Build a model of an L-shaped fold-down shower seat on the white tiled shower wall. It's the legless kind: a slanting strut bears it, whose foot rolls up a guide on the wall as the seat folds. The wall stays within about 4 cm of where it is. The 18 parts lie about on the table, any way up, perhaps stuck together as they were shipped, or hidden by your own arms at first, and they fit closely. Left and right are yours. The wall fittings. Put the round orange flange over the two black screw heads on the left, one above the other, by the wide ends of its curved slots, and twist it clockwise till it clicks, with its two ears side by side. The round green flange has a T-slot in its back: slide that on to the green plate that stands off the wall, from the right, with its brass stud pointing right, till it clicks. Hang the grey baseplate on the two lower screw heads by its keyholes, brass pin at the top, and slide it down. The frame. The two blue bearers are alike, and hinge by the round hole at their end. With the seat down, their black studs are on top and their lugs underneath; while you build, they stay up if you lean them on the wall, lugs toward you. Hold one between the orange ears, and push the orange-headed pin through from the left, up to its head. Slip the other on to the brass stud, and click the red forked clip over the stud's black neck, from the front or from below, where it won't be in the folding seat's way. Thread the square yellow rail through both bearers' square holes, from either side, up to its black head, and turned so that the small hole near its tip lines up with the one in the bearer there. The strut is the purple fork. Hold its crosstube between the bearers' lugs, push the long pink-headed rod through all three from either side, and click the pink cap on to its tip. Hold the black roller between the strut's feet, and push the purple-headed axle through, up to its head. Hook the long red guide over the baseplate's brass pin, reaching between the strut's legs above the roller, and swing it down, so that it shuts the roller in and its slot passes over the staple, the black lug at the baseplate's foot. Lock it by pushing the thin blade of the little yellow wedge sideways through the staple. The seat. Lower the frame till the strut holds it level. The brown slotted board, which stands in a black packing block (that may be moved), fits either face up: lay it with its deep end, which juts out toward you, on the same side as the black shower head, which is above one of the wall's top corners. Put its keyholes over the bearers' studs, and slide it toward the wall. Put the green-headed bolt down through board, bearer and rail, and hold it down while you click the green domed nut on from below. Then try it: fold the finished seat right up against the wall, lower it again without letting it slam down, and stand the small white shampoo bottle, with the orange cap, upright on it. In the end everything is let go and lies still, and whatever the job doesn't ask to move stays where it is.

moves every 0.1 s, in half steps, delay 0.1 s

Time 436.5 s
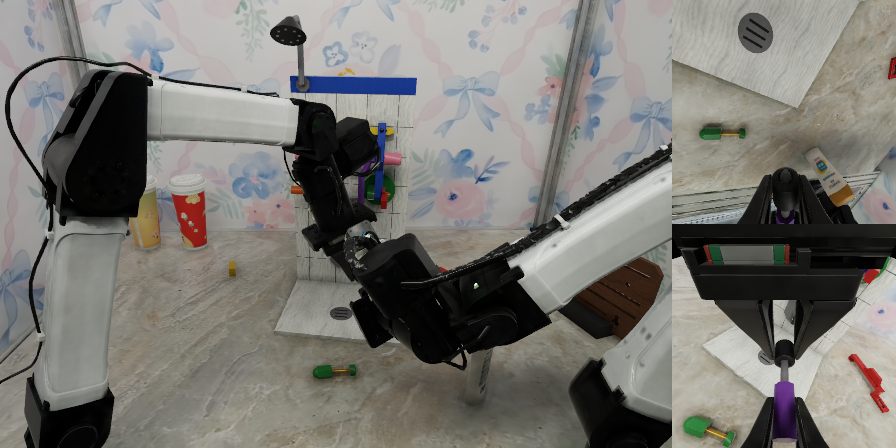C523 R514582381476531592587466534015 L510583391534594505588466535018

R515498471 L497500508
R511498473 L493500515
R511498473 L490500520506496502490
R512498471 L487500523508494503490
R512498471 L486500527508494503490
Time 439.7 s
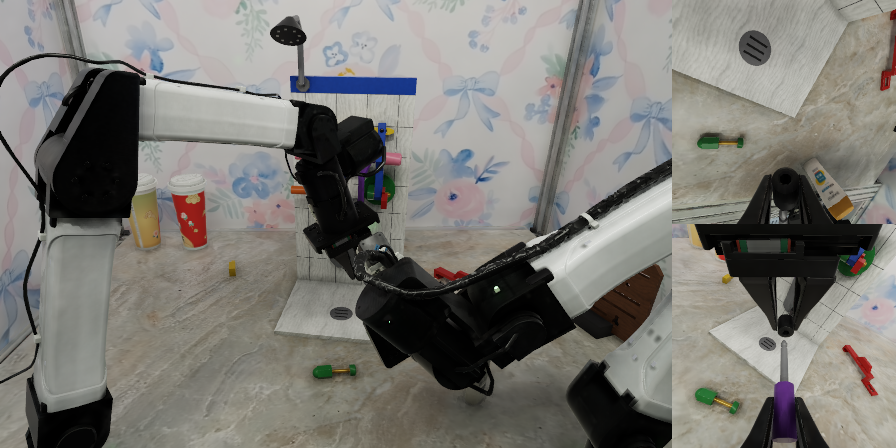C523 R517582373476531592587464535015 L509583393532594514587465535018

L498502496
L498502496
L498502496
hold
hold
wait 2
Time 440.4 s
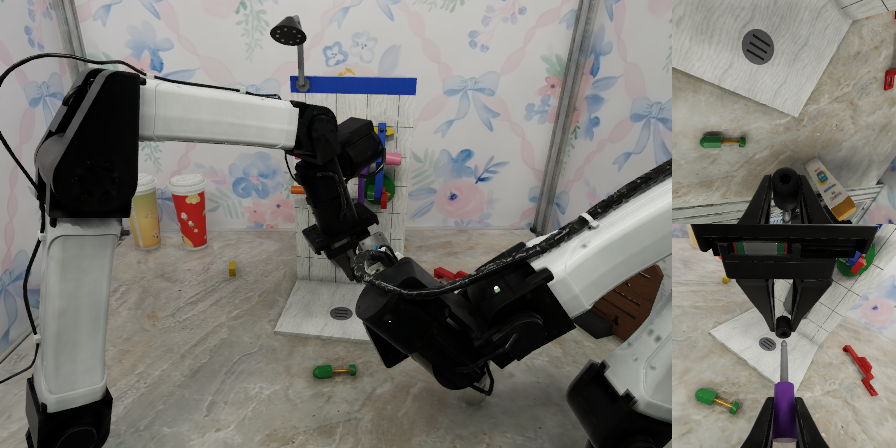C523 R517582373476531592587465535015 L509583393531594514587466535018

L501498508509492492490
L501496518518484484490
L501492528529476477490
L507484543536472470490
L512480555540468468490
L516476561542466467490
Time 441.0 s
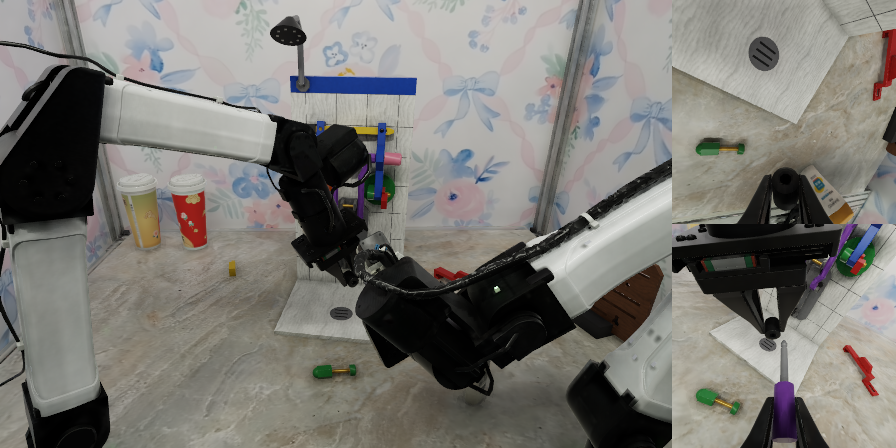C523 R517582373476531592587465535015 L505585393537589527579454541018

L517474562544466466490
L517472559544466466490
R507498523507488495490 L517470556546466465490
R517498546515476491490 L516464558546466465490
R525498565521466486490 L516462558545464462490
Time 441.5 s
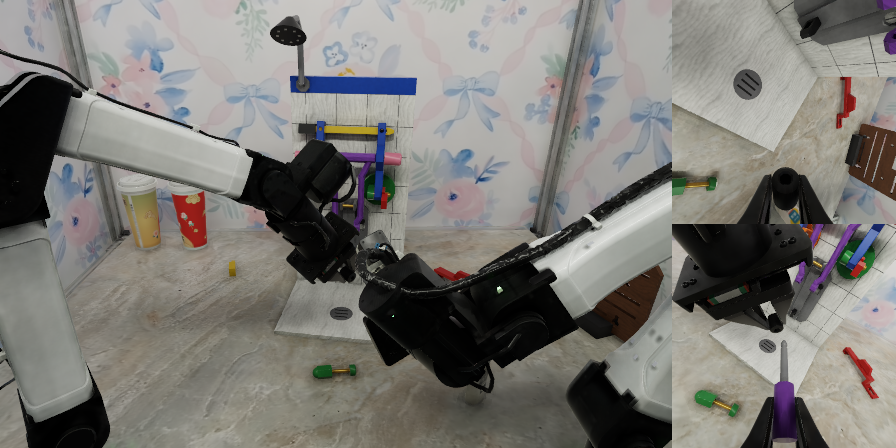C523 R520582376475529592586463535015 L505587399542574552563435542018

R511492567524454483490 L514458557545464462490
R492480562526444483490 L512456555545464462490
R483476558529438482490 L508452555548464461490
R480478551532434482490 L506450553548464461490
R479482547532430482490 L505452552547464460490
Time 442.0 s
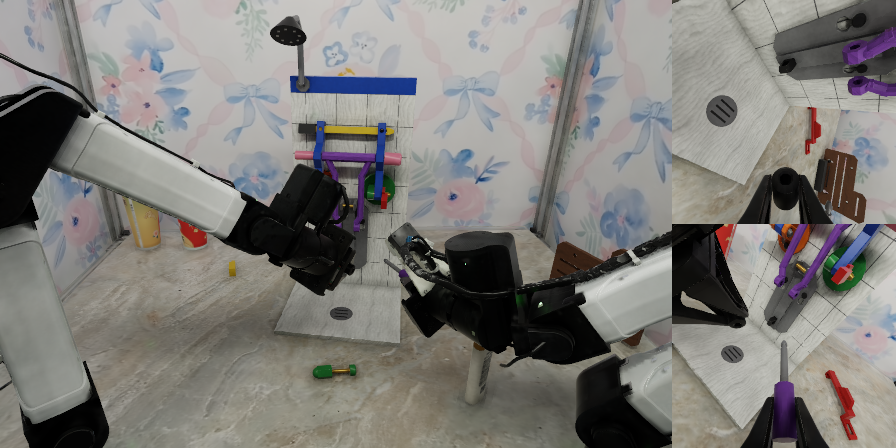C523 R530582394463522590574449543015 L504586406541553574544417536018

R478484544532428482490 L503458551545464462490
R476486540532426482490 L503466548544464463490
R474484536534424483490 L498470544541464464490
R473474535535424484490 L498468542542464462490
R475458539540426488490 L495464542544464461490
